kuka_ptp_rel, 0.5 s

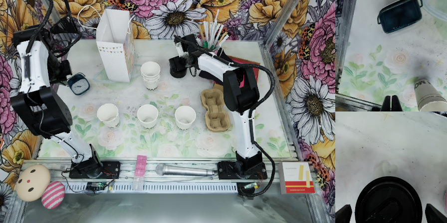R joints 26 128 101 -24 0 0, 524 -52 77, 56 27 -78, 44 -90 0, 89. L joints 21 99 98 -85 0 -1, 304 421 201, 8 3 -100, 37 -93 0, 5. Camera -183 24 889, 46 -2 -89, 0 -100 2

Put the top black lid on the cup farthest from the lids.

R: PTP_REL {A1 0.00, A2 0.00, A3 0.00, A4 -0.13, A5 0.00, A6 0.00}
R: GRIP(66.5)
L: PTP_REL {A1 -0.01, A2 0.06, A3 0.21, A4 -0.23, A5 0.12, A6 0.07}
